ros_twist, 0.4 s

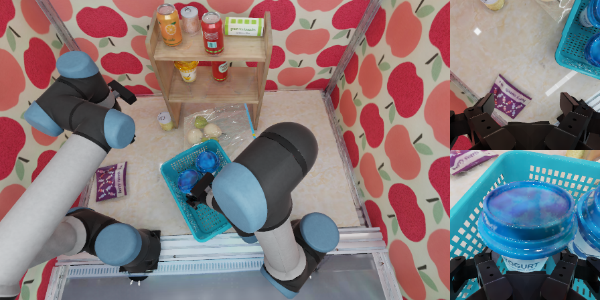R 210 91 62, 48 53 -70, 74 -67 -1, 68. L 334 305 300, -2 2 -100, -67 -74 -1, 85. Camera -104 -21 967, 47 -1 -88, -6 -100 -1

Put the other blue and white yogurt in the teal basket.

right_twist: {linear: {x: 0.001, y: 0.000, z: -0.002}, angular: {x: -0.02, y: -0.01, z: 0.00}}
right_gripper: {position: 0.085}
left_twist: {linear: {x: 0.000, y: 0.000, z: 0.000}, angular: {x: 0.00, y: 0.00, z: 0.00}}
left_gripper: {position: 0.085}
